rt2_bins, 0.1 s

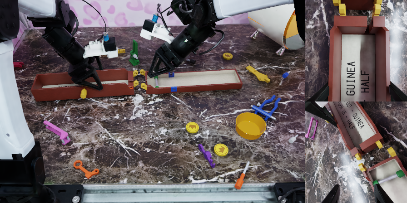R 335 45 91, -8 68 -72, 83 -35 -43, 47. L 356 213 49, 0 -50 -87, -99 -9 5, 72. Camera -219 45 540, 70 1 -72, 0 -100 -2

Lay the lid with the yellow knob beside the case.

0 128 128 128 128 128 128 128 128 128 128 128 128 128 169
